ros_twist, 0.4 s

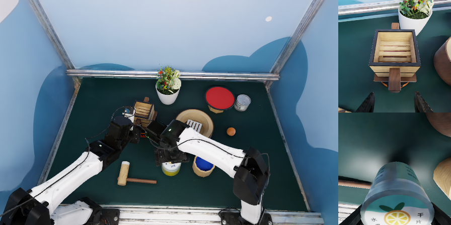R 208 0 123, 1 1 -100, 18 -98 -1, 82. L 342 165 170, 80 -17 -58, -21 -98 -1, 51. Camera -80 7 901, 56 1 -83, 3 -100 1

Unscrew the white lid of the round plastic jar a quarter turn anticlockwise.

right_twist: {linear: {x: 0.000, y: 0.000, z: 0.000}, angular: {x: 0.00, y: 0.00, z: 0.00}}
right_gripper: {position: 0.041}
left_twist: {linear: {x: -0.001, y: 0.001, z: -0.001}, angular: {x: 0.00, y: 0.00, z: 0.00}}
left_gripper: {position: 0.052}
